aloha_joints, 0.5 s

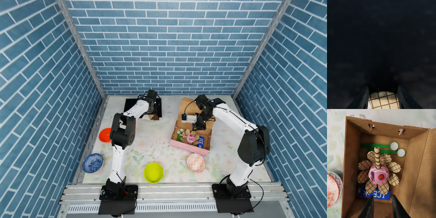R joints 23 102 89 -68 -14 -58, 324 -128 153, 4 28 -96, 99 -15 0, 27. L joints -18 127 104 -43 -9 -19, 509 158 86, 45 2 -90, 3 -100 0, 44. Camera -135 77 889, 64 -2 -77, -1 -100 1
[-0.323, 2.212, 1.821, -0.743, -0.162, -0.324, 0.47, 0.394, 1.787, 1.560, -1.186, -0.242, -1.007, 0.29]

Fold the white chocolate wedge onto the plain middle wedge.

[-0.319, 2.253, 1.909, -0.809, -0.151, -0.316, 0.96, 0.394, 1.787, 1.560, -1.186, -0.242, -1.007, 0.29]
